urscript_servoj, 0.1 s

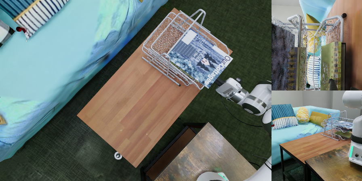R joints -80 71 3 -98 93 96 -33, 353 -460 35, 99 13 -9, -9 0 -100, 21. Camera 456 31 1168, 12 -10 -99, -70 -71 -1
servoj([-1.3904, 1.2308, 0.0545, -1.7027, 1.6193, 1.6793, -0.5765])
rq_move(191)

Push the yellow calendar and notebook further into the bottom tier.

servoj([-1.4011, 1.2694, 0.0646, -1.6687, 1.6171, 1.6389, -0.5918])
rq_move(255)
